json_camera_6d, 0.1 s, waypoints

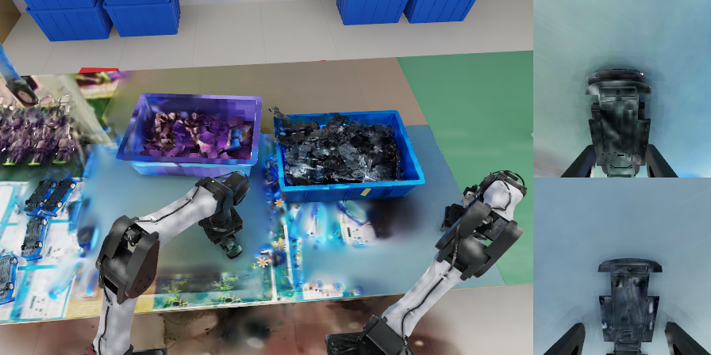R 579 165 990, 0 57 82, 92 31 -22, 70. L -123 175 970, 0 57 82, 84 -45 30, 45. Camera 932, -1 -56 -83
{"right": {"position": [0.579, 0.165, 0.990], "rotation": [0.383, -0.762, 0.523, 0.924, 0.314, -0.219], "gripper": 0.070}, "left": {"position": [-0.123, 0.175, 0.970], "rotation": [-0.544, -0.691, 0.477, 0.839, -0.451, 0.304], "gripper": 0.045}}

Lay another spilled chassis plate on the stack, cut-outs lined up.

{"right": {"position": [0.581, 0.174, 0.998], "rotation": [0.383, -0.756, 0.531, 0.924, 0.315, -0.218], "gripper": 0.069}, "left": {"position": [-0.124, 0.177, 0.972], "rotation": [-0.541, -0.690, 0.481, 0.841, -0.444, 0.309], "gripper": 0.035}}
